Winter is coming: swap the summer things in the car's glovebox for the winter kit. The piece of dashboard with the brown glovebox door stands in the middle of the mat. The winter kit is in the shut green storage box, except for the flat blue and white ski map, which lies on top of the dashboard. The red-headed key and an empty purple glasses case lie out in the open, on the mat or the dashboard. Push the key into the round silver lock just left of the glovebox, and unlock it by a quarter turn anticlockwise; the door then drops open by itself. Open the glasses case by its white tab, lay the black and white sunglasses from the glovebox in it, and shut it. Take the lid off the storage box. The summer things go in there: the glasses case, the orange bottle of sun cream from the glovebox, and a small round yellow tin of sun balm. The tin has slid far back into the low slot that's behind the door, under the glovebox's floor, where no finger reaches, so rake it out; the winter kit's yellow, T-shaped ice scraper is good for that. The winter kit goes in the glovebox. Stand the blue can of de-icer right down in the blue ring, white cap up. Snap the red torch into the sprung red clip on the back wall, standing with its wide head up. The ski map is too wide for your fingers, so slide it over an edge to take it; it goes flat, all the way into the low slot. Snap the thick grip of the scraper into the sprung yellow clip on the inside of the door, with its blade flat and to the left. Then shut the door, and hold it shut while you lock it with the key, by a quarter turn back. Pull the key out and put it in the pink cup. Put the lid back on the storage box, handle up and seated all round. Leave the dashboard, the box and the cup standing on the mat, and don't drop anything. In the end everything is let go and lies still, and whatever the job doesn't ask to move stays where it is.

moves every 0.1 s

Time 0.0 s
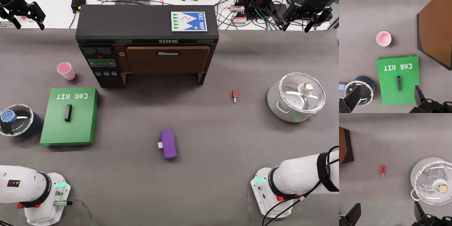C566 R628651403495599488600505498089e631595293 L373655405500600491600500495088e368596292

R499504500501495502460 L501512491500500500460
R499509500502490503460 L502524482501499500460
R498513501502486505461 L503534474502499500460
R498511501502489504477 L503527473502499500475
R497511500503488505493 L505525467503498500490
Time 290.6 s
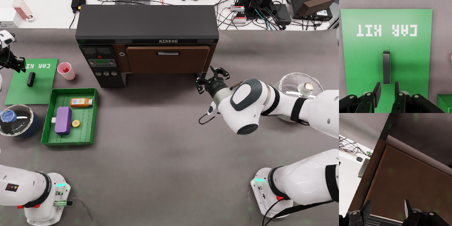C566 R544687383475538589413532462060e627592265 L311734412501600501600499504027e365613320

L489507511
L490507510
L492506508
L496503505
L499500503
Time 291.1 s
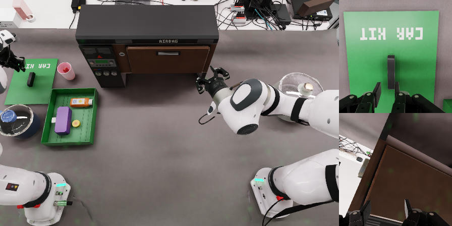C566 R544687383475538589413532462060e627592265 L308736415500600500600500503027e365616323

L501498500
L502496499
L502497498
L502497497
L502497497
L502497497
L502497497
L502497497
L502498497
L502498497
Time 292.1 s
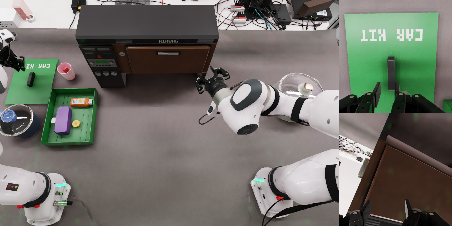C566 R544687383475538589413532462060e627592265 L308736415500600500600500502027e365616323

L502499497
L501500497
L501501498
hold
hold
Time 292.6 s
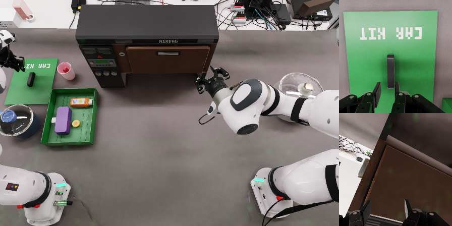C566 R544687383475538589413532462060e627592265 L309736414500600500600500503027e365615323

hold
hold
hold
L500515502500500500518
L500530502500500500518
L499530503500500501516
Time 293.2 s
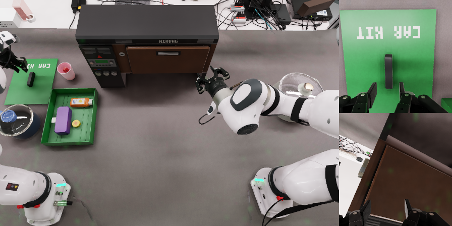C566 R544687383475538589413532462060e627592265 L310738413501600500600499502043e365616323

L496538504
L494539505
L493539506
L492531506
L492527506
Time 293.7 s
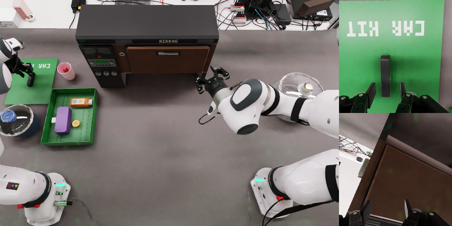C566 R544687383475538589413532462060e627592265 L310748413501600499600499502045e365620327

L493524507
L493522508
L493520508
L493520508
L493519508
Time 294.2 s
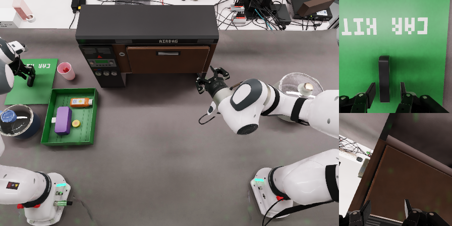C566 R544687383475538589413532462060e627592265 L310753412501600499600499502045e365622329

L493520508
L492520508
L492518508
L492515509
L493512509
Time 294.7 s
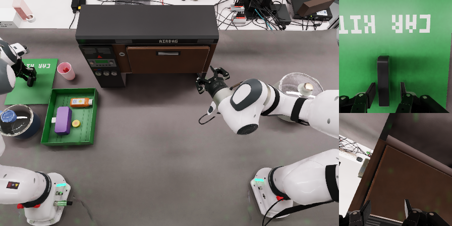C566 R544687383475538589413532462060e627592265 L310756412501600499600499502045e364623330

L493510510
L493510510
L493510510
L493510508
L495508506
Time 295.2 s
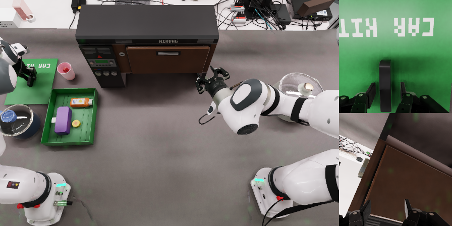C566 R544687383475538589413532462060e627592265 L309757414500600500600500503045e364625331

L497505503
L499501502
L501498500
L501496499
L501496498
